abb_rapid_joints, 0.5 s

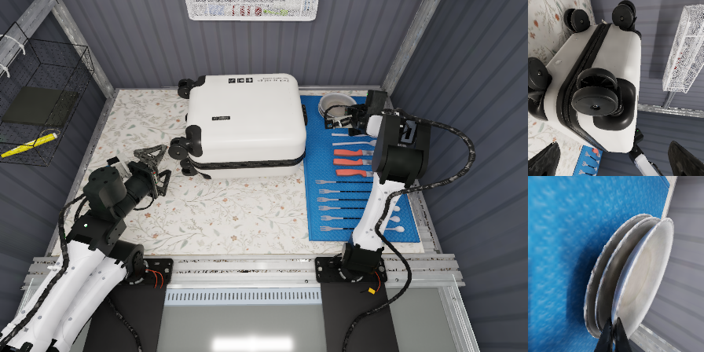R joints -12 120 75 2 -16 -107, 537 -370 56, 75 13 -65, 63 15 76, 4. L joints -16 24 18 -8 9 -87, 244 208 205, 88 -41 -23, 20 -11 97, 93. Camera -179 -47 827, 52 -1 -86, -1 -100 1
T_ROB_R: MoveAbsJ [-11.6,119.6,74.5,2.1,-16.3,-107.2], vmax, fine, tool0;
T_ROB_R: g_MoveTo 3.6;
T_ROB_L: MoveAbsJ [-15.5,23.8,17.9,-7.7,9.1,-86.9], vmax, fine, tool0;
T_ROB_L: g_MoveTo 92.9;

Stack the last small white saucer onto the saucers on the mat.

T_ROB_R: MoveAbsJ [-11.9,118.3,73.4,1.9,-16.6,-107.5], vmax, fine, tool0;
T_ROB_R: g_MoveTo 18.5;
T_ROB_L: g_MoveTo 93.2;
